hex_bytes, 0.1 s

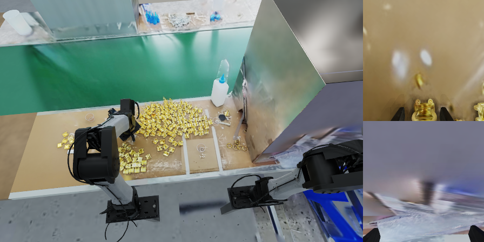R 556 616 253, -6 55 83, 100 -3 9, 95. L -280 820 415, -29 92 27, 70 2 72, 40. Camera 840, -2 87 50, 100 2 0

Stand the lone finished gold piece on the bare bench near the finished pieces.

800800800800800800000800800800800800800977
